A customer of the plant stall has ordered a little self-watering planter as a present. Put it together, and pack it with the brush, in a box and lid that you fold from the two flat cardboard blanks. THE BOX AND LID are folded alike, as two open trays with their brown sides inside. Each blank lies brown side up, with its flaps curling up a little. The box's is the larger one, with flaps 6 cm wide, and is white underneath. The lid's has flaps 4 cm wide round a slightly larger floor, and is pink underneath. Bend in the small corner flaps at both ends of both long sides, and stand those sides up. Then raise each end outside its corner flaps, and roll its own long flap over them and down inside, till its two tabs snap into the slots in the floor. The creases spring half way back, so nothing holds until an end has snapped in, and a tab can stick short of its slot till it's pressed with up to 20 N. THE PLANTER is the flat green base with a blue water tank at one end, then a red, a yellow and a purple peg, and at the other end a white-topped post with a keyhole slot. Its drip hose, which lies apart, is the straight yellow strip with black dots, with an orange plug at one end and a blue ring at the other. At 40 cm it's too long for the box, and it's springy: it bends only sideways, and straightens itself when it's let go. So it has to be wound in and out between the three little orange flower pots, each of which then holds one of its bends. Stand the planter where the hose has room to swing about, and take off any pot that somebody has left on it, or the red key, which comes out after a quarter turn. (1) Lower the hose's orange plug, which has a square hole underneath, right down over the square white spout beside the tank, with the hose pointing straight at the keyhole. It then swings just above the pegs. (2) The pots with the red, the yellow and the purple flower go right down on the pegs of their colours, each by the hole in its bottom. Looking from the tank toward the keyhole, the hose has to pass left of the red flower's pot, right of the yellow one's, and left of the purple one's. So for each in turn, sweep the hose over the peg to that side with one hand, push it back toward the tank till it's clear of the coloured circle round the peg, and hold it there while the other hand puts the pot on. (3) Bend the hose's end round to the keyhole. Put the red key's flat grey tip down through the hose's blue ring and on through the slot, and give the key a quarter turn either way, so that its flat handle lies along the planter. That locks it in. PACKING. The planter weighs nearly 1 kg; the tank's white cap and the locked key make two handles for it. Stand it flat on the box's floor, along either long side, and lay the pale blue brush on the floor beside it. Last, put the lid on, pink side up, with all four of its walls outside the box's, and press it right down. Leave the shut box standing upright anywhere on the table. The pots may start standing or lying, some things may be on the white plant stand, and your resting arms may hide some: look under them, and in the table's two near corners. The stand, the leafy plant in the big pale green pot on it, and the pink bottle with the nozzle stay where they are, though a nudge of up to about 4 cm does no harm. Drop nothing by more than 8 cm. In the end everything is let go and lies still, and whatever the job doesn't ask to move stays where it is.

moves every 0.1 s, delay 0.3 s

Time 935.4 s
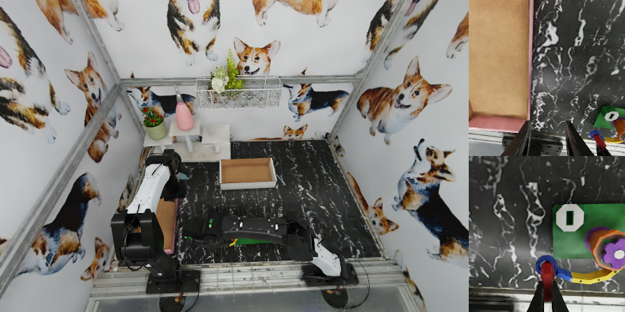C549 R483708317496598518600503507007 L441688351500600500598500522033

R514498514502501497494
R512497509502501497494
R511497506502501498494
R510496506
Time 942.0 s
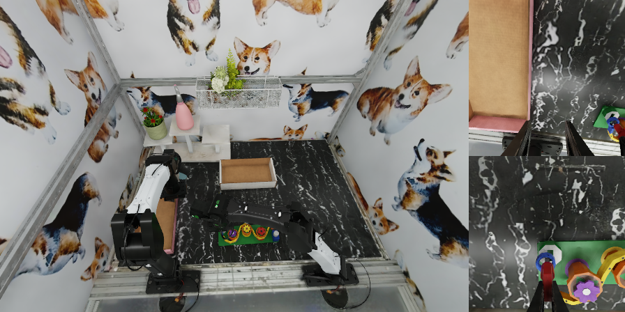C549 R488705330498598519600501507007 L441688351500600500598500522033

R503509501
R503511500
R503513500
R503514500
R503512500
R503510499
R504509499
R504509499
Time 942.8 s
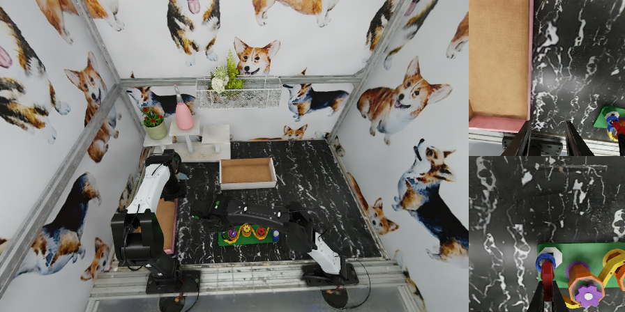C549 R488707331498598519600500507007 L441688351500600500598500522033

R504509499
R504508499
R504508499
R504508499
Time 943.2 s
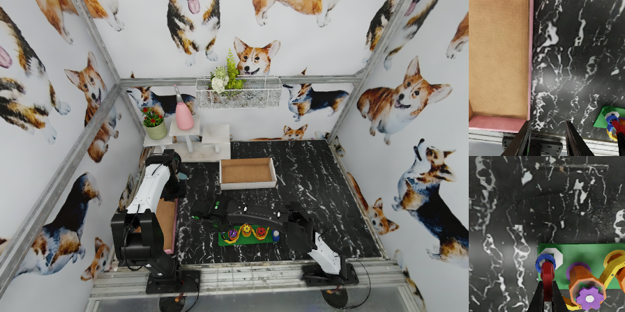C549 R488707331498598519600501507007 L441688351500600500598500522033

R504508499
R504508499
R503506499
R501503499
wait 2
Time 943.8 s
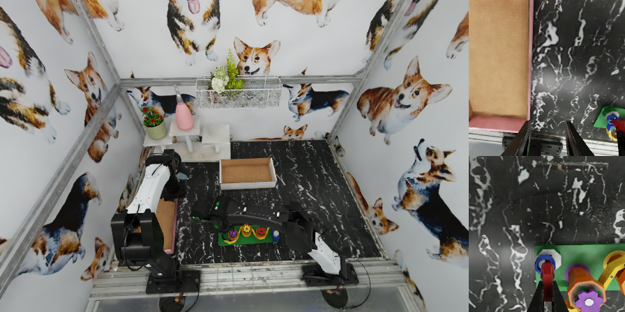C549 R489708331499598519600500507007 L441688351500600500598500522033

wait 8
R501504499
R502507498499499499494
R503510498
R503509498498500498494
R504509498498500498494
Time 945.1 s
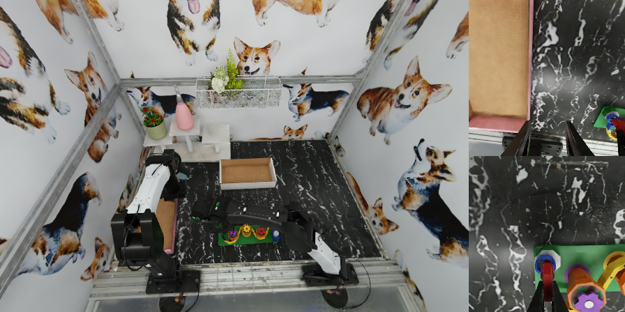C549 R489709331499598519600499507007 L441688351500600500598500522033

R505509497497500497494
R505512497497500496494
R506515497497500496494
R506514497497500496494
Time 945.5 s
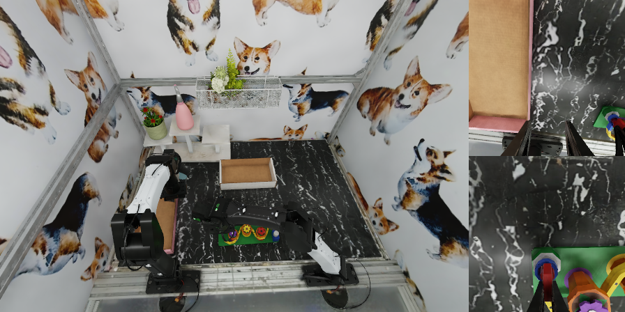C549 R489712331500598519600499508007 L441688351500600500598500522033

R506514497497500496494
R506514497497500496494
R506514497497500496494
R506514497497500496494
R506514497497500496494
R506514497497500496494
R506514497497500496494
R506514497497488496494
R507513497496477496494
R507513497496468496494
R507512497496463496494
R507512497496460496494
R507512496496459496494
R507512496496458496494
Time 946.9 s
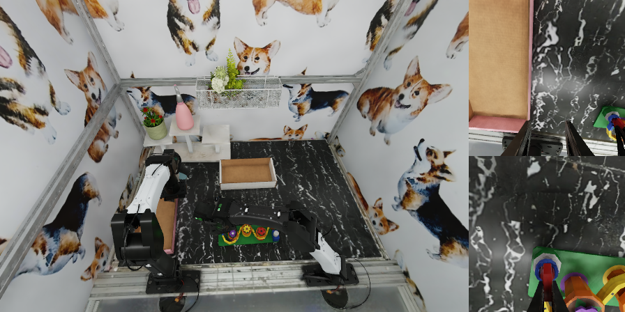C549 R489712331496598519596499527007 L441688351500600500598500522033

R507512495496458496494
R508512495496457496494
R508512495495457495494
R508512494495457495494
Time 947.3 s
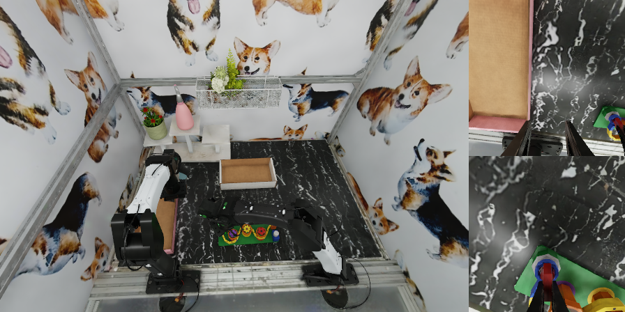C549 R489712331489598516579499561007 L441688351500600500598500522033

R508512494496457495494
R508512494496457496494
R508512493496457496494
R508512493496457496494
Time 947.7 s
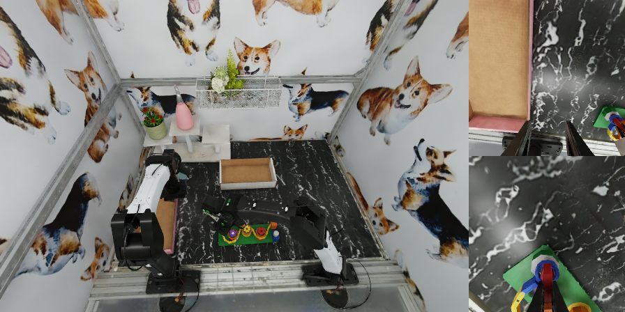C549 R489712332484598510549499587007 L441688351500600500598500522033

R507512494496457496494
R507512493496468496494
R507512493496480495494
R508512493496489495494
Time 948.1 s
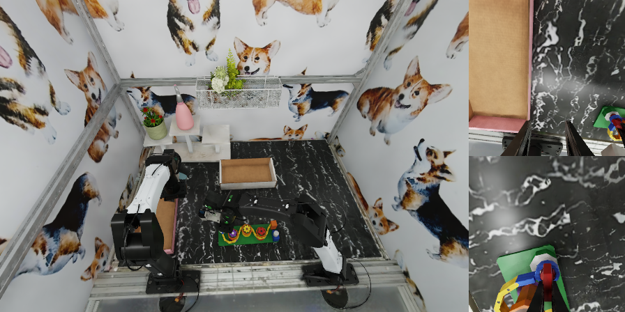C549 R489712332482598503511499599007 L441688351500600500598500522033

R508512493496494495494
R508512494496497495494
R508512494496498495494
R508512494496499495494
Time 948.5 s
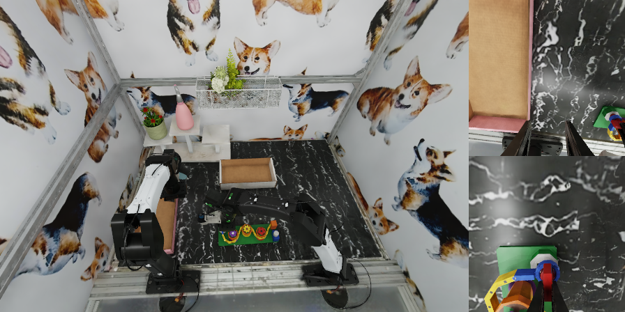C549 R489712332481598500491498600007 L441688351500600500598500522033

R508512494496499495494
R508512494496499495494
R508512494496499495494
R508512494496500494494
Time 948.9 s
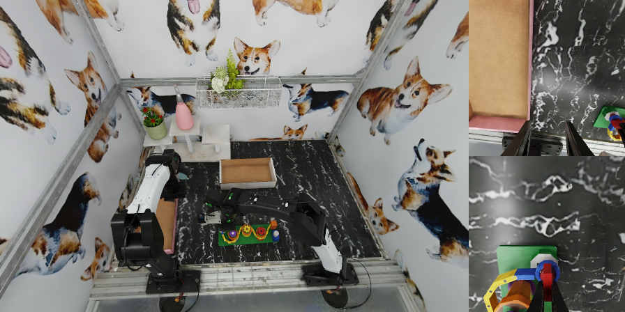C549 R489712332481598500489498599007 L441688351500600500598500522033

R508512494496500495494
R508512494496500495494
R505507495496501496540 L500500500500500500515
R502502496497502498540 L500500500500500500515
R499494497498503500530 L500500500500500500508
R493482500500503504500
R499474499500507505500
R506467497500510506500
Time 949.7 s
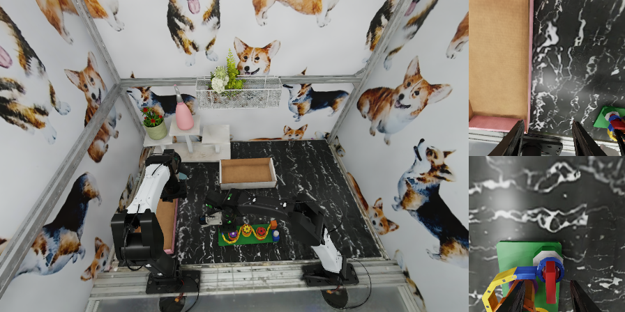C549 R491714331485599498490500599046 L441688351500600500598500522048

R523466494502518508500
R538466491503525510500
R551470489504532510500 L517504490508501501500
R556476489504537510500 L534508480516503502500
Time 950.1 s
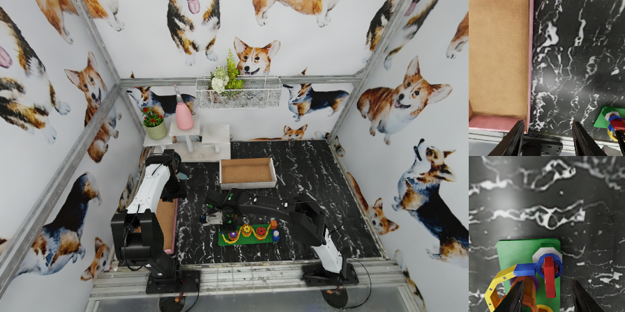C549 R493712331484599499495500600048 L441688351500600500598500522048

R552478493505541513500 L549508472524504503500
R547474497508543516500 L553502478531502503500
R545472498509544517500 L551502485534499502500
R546473499509545517500 L549506487533497502500
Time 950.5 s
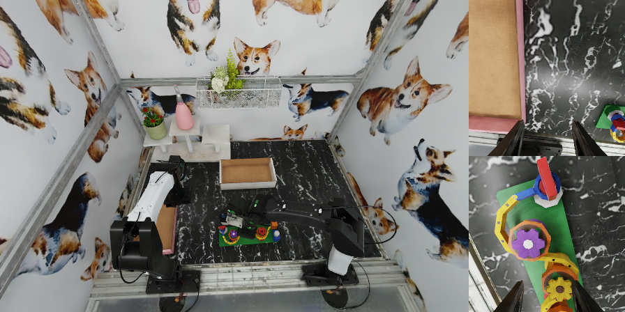C549 R515708325484599506523498597048 L447692344499600504598500518048

R549476498508545516500 L548506488533495501500
R553478497508546515500 L548504489534493500500
R540491500506537512500 L548502489535492499500
R526504503505528510500 L548501489536491498500
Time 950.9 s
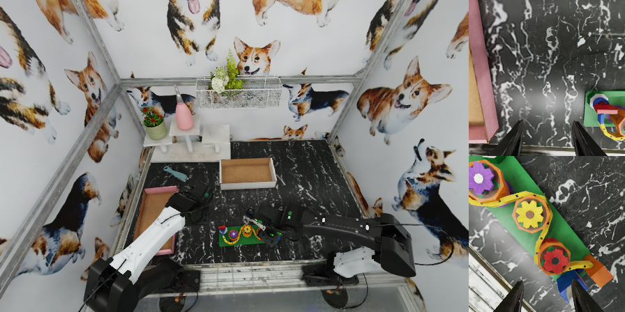C549 R535703323481596521561495579048 L466695332497595530600502505048

R510507505503517507500 L533507501530489496500
R499501506503510506500 L520513512525489495500
R489490508504506509500 L506506518518489493500
R487488508504504509500 L505498513513493494500
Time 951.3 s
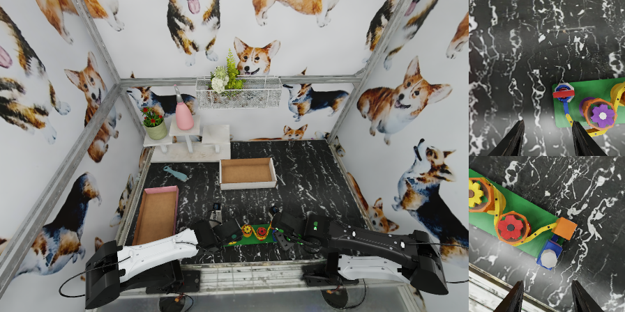C549 R550703321484594531583496555048 L485700323496584555600506498048

R488488507504503508500 L505492509509496494500
R489489506504502508500 L503494506506498497500
R489489506504502507500 L501495505505499498500
R489489506504502507500 L500496504505499499500
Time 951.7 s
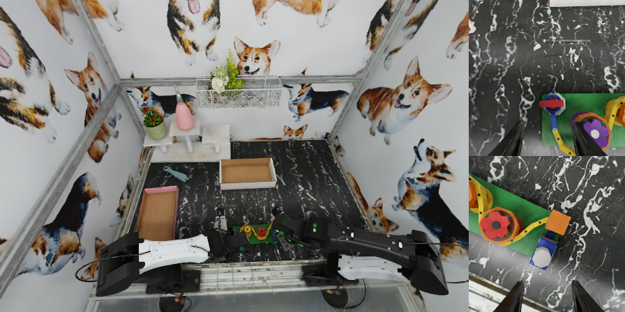C549 R551705321486594532586496551048 L487704326493576565600503507048

R489489506503502507500 L500496504504499499500
R490489506503502507500 L500496503504499500500
R489489505503502507500 L499496503504499500500
R489489505503501507500 L500496503504499500500
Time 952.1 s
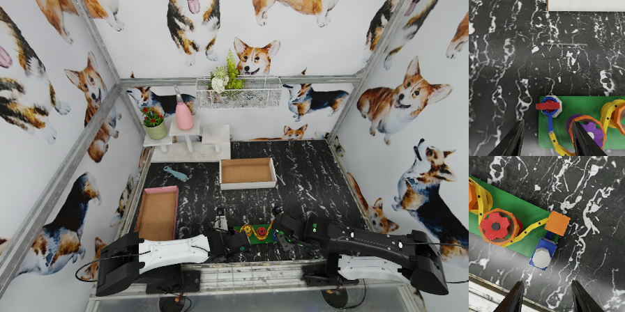C549 R551705321486593533586496550048 L488703327494575566600501508048

R489489505503501507500 L499496503504499500500
R489489505503502507500 L499496503504499500500
R489489505503501507500 L499496503504499500500
R489489505503501507500 L499496503504500500500
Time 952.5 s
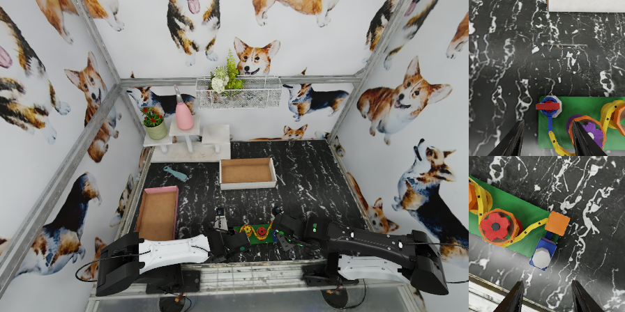C549 R551705321486593533586496550048 L488703327494575566600500508048

R489489505503501507500 L499496503504500500500
R489489505503501507500 L499496503504500500500
R489489505503501507500 L499496503504500500500
R490489505503501507500 L499496503504500500500
R490490504503501507500 L499496503504500500500
R491490504503501506500 L500496503504500500500
R491490504503501506500 L499496503504500500500
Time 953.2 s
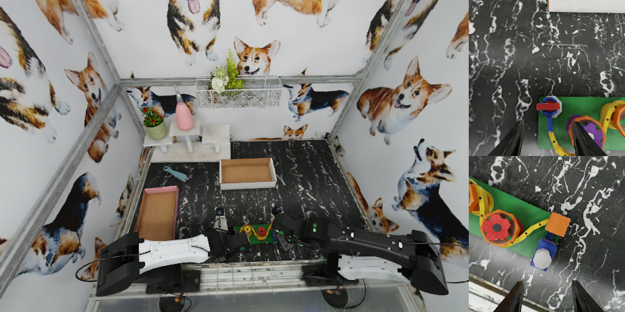C549 R551705322485593533586496550048 L488703327494575566600500509048

R492491504503501506500 L499497503503500500500
R492491504502502506500 L499497502
R492491504502502506500 L499498502
R492491504502501505500 L500498502
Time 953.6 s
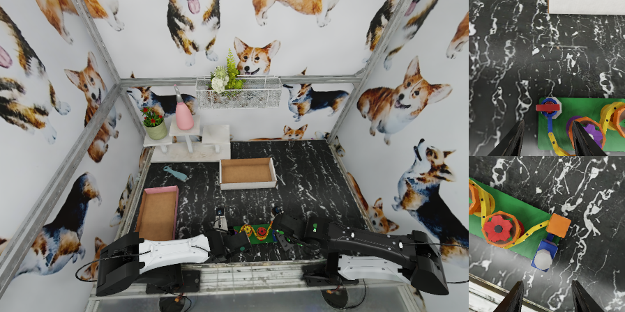C549 R550705322484593533586497550048 L488703327494574567600500509048

R491499506503501505495 L500507507
R489507509503500506495 L501516512
R489513510502500505500 L500521514
R489514510502500504500 L502520514
R486511509502499505500 L505516513502501499500
R485510509502499506500 L506515513502501498500
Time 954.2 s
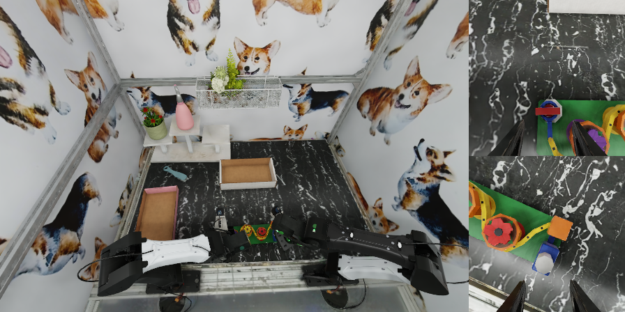C549 R550707322484593534587497549044 L487706328493574567600501509048

R487505507502499506500 L505510510502501498500
R488500506502499506500 L504505506
R489496504502498506500 L504502503
R491496502501498505500 L502502501
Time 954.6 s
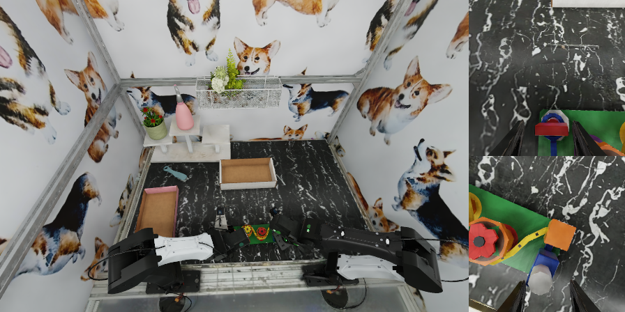C549 R550712324485593534587496548044 L487712332491573568599502510048

R492496502501499504500 L500502501
R492496501501499504500 L500502501
R492495501501499504500 L500502500
R492495501501499504500 L500502500
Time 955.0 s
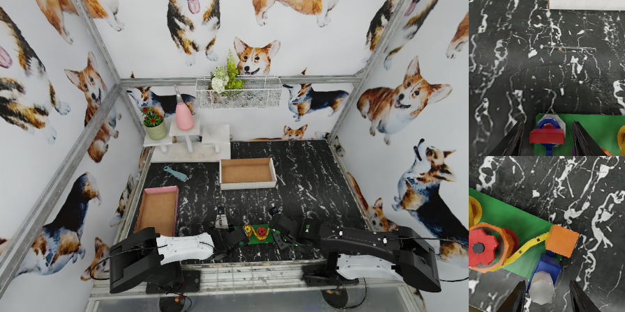C549 R549713325483592535587497549044 L488712333493572569600501510048

R492496502501499504500 L500502500
R492496502501499504500 L500502500
R492495502501499504500 L500502500
R492496501501499504500 L500502500
R492496501501499504500 L500502500
R492496502501499504500 L499502500
R493496502501500504500 L499502500
R493496502501499504500 L499502500
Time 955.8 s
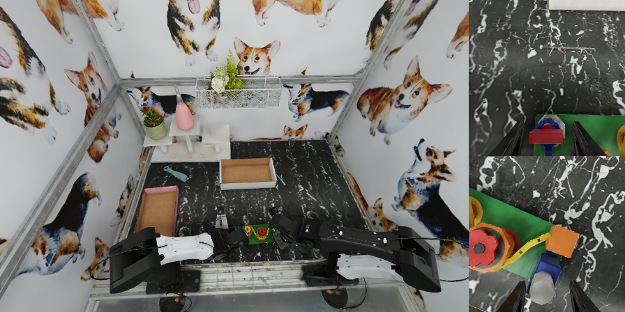C549 R549713325483592535587497549044 L488712333493572569600500509048

R493496501501499504500 L499502499
R493496501501499504500 L499502499
R493496501501499504500 L499502499
R493496502501499504500 L499502499
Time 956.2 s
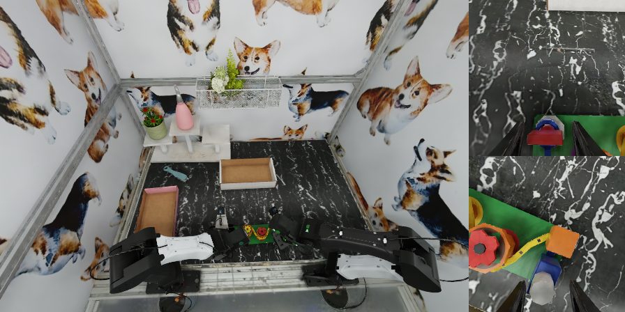C549 R548713325483592535587497549044 L488712333494572569600500509048

R493495502501499504500 L499502499
R492495501501499504500 L499502499
R492495501501499504500 L499502499
R492495501501499504500 L499502499
R493495502501500504500 L499502499
R493496502501500504460 L499502499499500501460
R493496502500500504460 L499502499499500501460
R496496501501500503478 L499500500499500500471
R497496501501500502480 L499500499499500500471
R496496501501500502480 L499500499499500500471
R497496502501500502480
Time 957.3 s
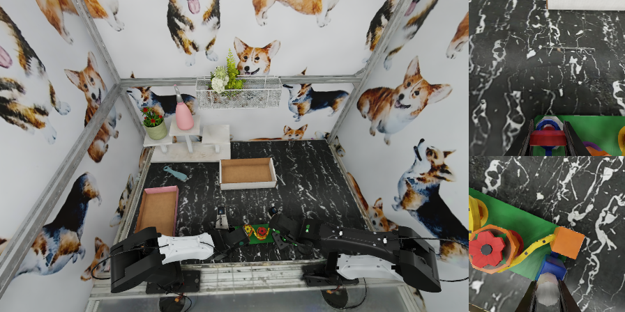C549 R547713325481592535587499549022 L488713333493572569600500509030

R497496502
R497496502
R496491502501500503490 L500494500500500499490
R495485503502500504490 L501487502501500499490
R494479504503500504490 L503479504503499498490
R493473506504500505490 L504473506504499497490
R492467508505500506490 L504466509506498497490
R490463512506501508490 L504460513509498497490
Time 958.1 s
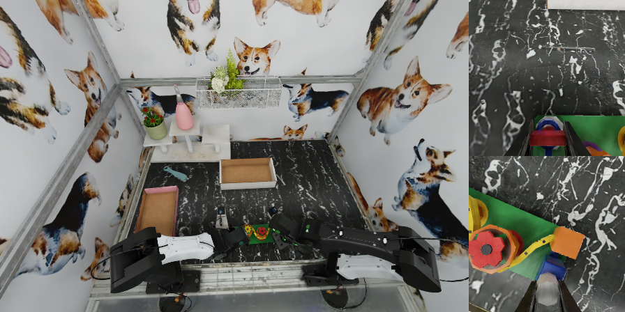C549 R548713325481592535587499549022 L488713333494572569600500509030

R490459521507501508490 L504455523510497497490
R489456529507501508490 L504452531510497497490
R489454538507501508490 L504450540510497497490
R489455542507500507490 L503451543509498498490
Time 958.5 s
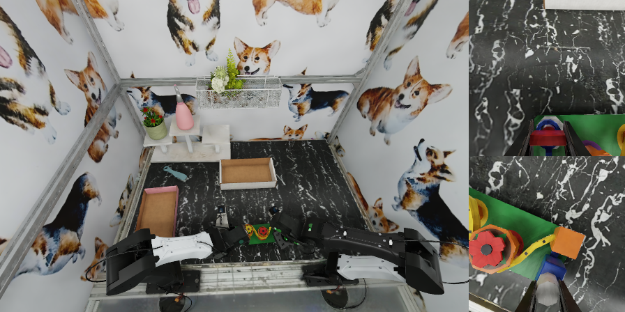C549 R548709325481592534587499550022 L489709333495574567600499508030

R488456544507499507490 L502453543509500498490
R489457545507498506490 L502455543508500499490
R491458546507498506490 L504456544508501499490
R492458547508499506490 L505456546508500499490
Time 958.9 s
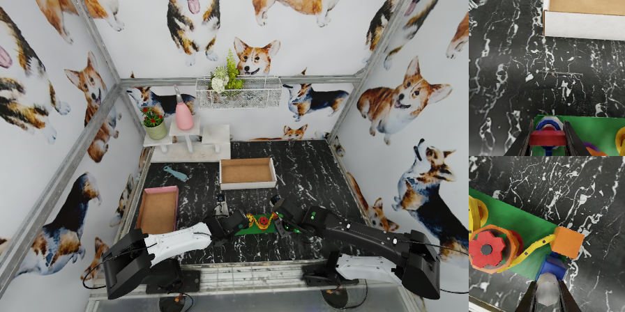C549 R548701334481592535588500548022 L489701342495572569599497511030

R492461548508499505490 L505458548509500499490
R492463550508499505490 L505461550509500499490
R492468553508499505490 L504465553510500499490
R492471554509499506490 L505466555510500498490
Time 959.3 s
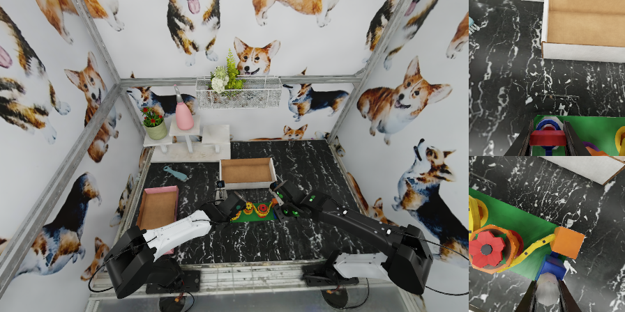C549 R548695345480592534587501549022 L488694354495573568599497510030

R492473555509499506490 L505467556511500498490
R492473557510499506490 L504466558512499498490
R492472559511499506490 L503464559513499497490
R492471560512500506490 L503463561514498497490
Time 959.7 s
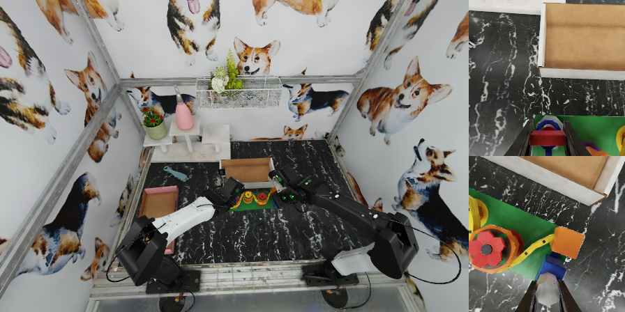C549 R548693357481593533587501549022 L489693366495574567600499509030

R492470560512500506490 L503461561514498497490
R492470561512500506490 L503460562514498497490
R493470561512500506490 L503459562514498496490
R494470560511500506490 L504459562515499496490
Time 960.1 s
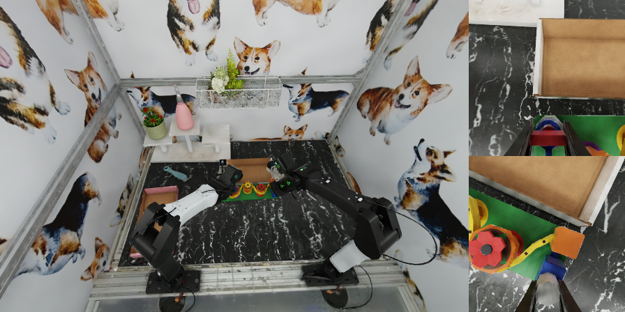C549 R548694370481593532587501549022 L488694379495575566600500508030

R495470559511500506490 L504459561515499496490
R495470559511500506490 L505459561515499496490
R495469559511500506490 L504458562514499496490
R495469559511500506490 L504457562514499496490
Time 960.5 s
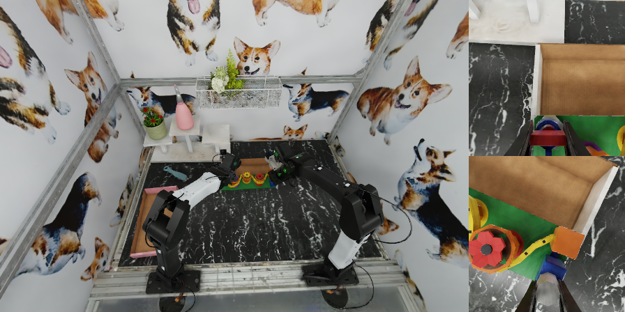C549 R548694385481592533587500549022 L488694393495574567600500508030

R494469544511500506490 L503457546514499497490
R495470529510500505490 L503458530513499497490
R495471517509500505490 L503459518513498497490
R494470516509500505490 L503458518513498497490
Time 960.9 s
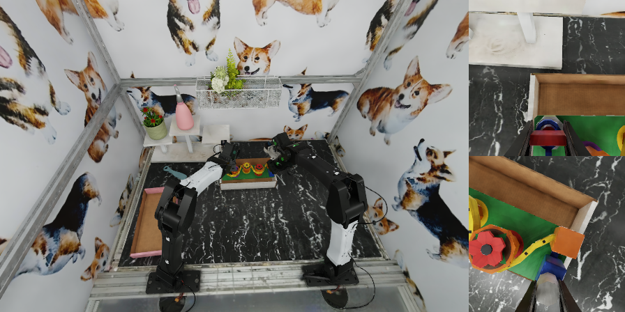C549 R548693399481592534587500549022 L488694408495573568600500508030

R494470517510500506490 L502457519514497497490
R494470518510500506490 L502457519514497497490
R494470518511500506490 L502457519514497497490
R494470518511500506490 L502457520514497497490
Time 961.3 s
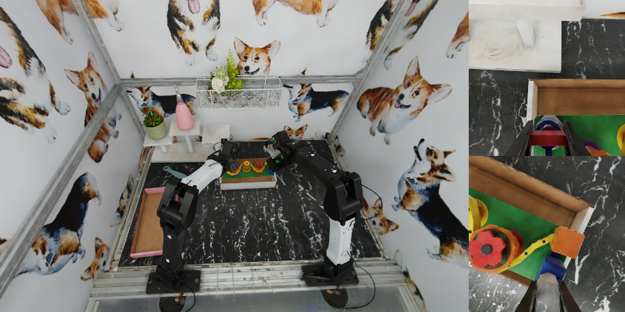C549 R548694400482592534587500549022 L488694409496574567600500506030

R494470518511500506490 L502457520514497497490
R494470518511500506490 L502457520514497496490
R494470518511500506490 L502457520515497496490
R494470518510500506490 L502457520515497496490
R494472516510500506490 L502457520515497497490
R493474514509501506490 L501459518513497497490
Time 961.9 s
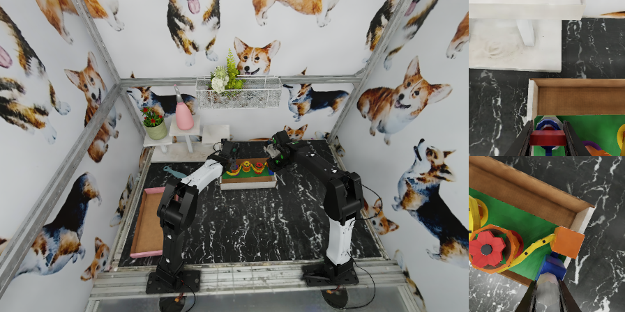C549 R548694401481592534587500549022 L488694409496574567600500506030

R491478512508501506490 L499462515512497498490
R491478511507501506490 L499462515512497498490
R491478511507501506490 L499462515512497498490
R491478511507501506490 L499463515512497498490
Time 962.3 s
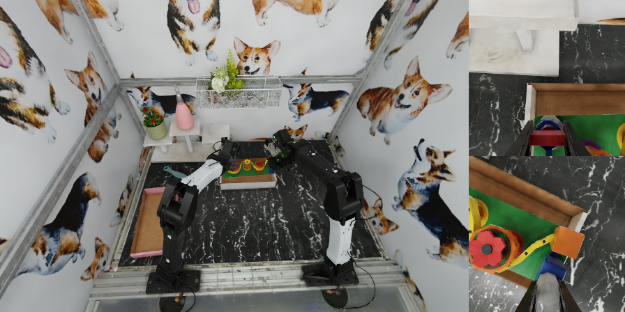C549 R549692402482592536587498549022 L489693410497573569600498506030

R491479511507501506490 L499463515511497498490
R491480511507501506490 L499463514511497498490
R491481510507500506490 L499464514511497498490
R491482509506500506490 L499466513511497498490
R491482509506500506490 L499466513511497498490
R491482509506500506490 L499466513511497498490
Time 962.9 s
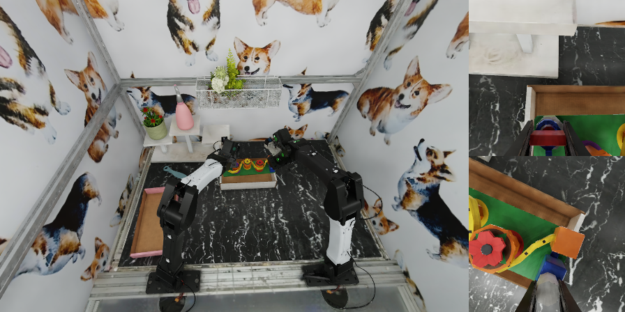C549 R549691402482591536587497549022 L489692411497572569600498506030

R491483509506500506490 L499466513511497498490
R489487509506501506490 L497466515511497498490
R487492508505501506490 L495467517510498498490
R487498508504501505490 L495472517509498498490
R489502507503501505490 L496478517508499498490
R492507507502501504490 L499485516508499498490
R494511507501501503490 L500491515507499498490
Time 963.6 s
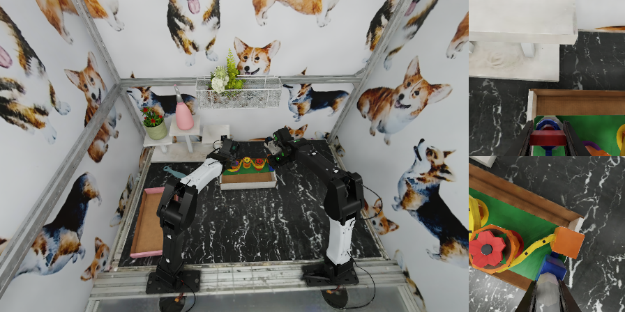C549 R548690404481590538587498549022 L488690412496570571600498507030

R494514506 L502494515506499498490
R495516506 L504497514505499498490
R497518506 L506501515505499498490
R497518507 L506503516505499498490
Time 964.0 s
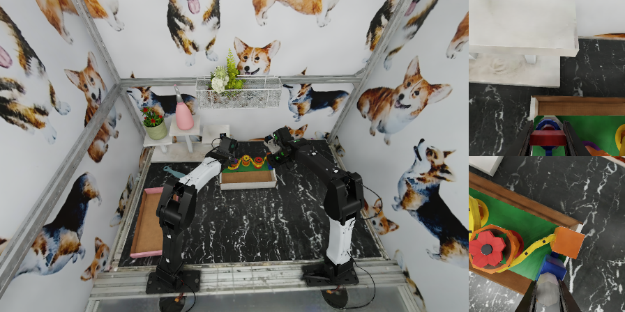C549 R547689405479589541587498548022 L487688414496568573600498507030

R496517509 L505505518505499498490
R495517510 L504507519505499498490
R494517513 L503507520505499498490
R493516515502499503490 L502507521505499498490
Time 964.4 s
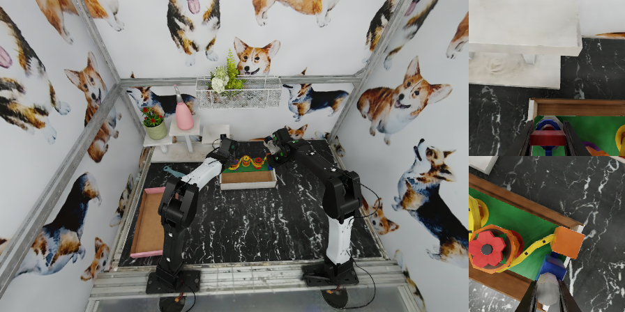C549 R547692407480589540588498548022 L488691416496568573600498507030

R492515518502499503490 L501505522506499498490
R492513520503499503490 L500503523506500498490
R493512517502499503490 L501502520505500498490
R495511512501499503490 L501502516504500498490
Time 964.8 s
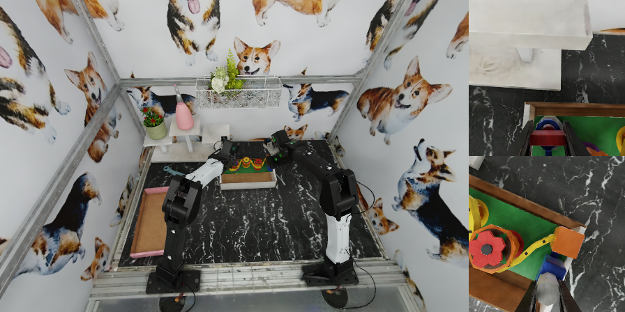C549 R548698409481590539588498547022 L488697419495569572600499508030

R497510507500500502490 L502504510502500499490
R498510504 L502506507501501499490
R498511502499500501490 L501508504500501499490
R498513501 L500511503499501500490
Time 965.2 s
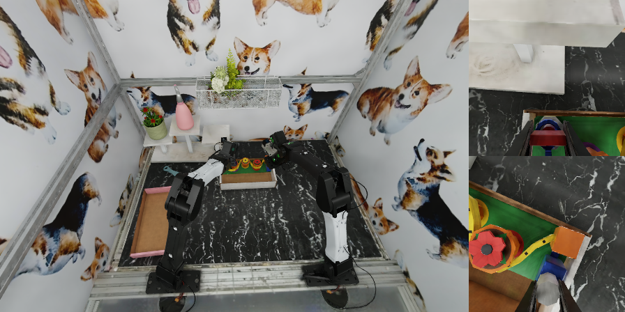C549 R547702412481591538588499548022 L487702421495569572600499508030

R499516499498500501490 L500515501498500500490
R500519498497500500490 L499519499497500500490
R500521496497500500490 L498522497496500501490
R501522495496500500490 L498524495495500501490
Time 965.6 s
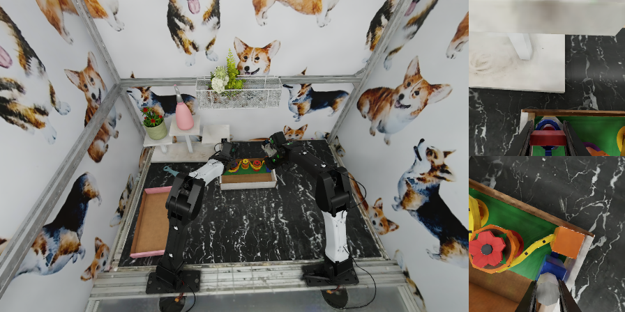C549 R547704412481591537588499548022 L487704421495570571600500507030

R501523494496500500490 L497526493494500501490
R501524493495500499490 L496528492494500502490
R502525492495500499490 L495530491493500502490
R502525491495500499490 L495531490493500502490
